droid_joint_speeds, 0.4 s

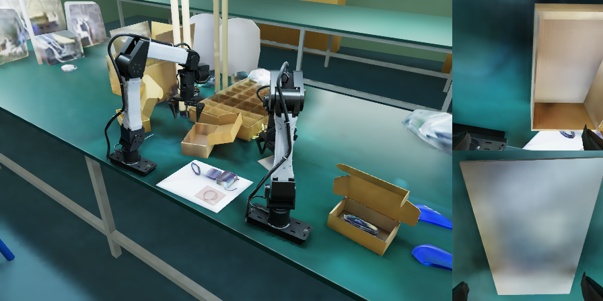R joints 28 113 74 -54 -4 56, 298 -135 27, -6 5 -100, -46 -89 -1, 91. L joints -14 97 76 -79 6 -32, 251 228 124, -18 -5 -98, 31 -95 -1, 91. Camera -732 -579 785, 71 44 -55, 53 -85 0

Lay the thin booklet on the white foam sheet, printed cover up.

[0.00, 0.02, -0.02, 0.03, 0.00, 0.00, 0.00, 0.01, 0.01, 0.02, -0.01, -0.01, 0.02, 0.00]
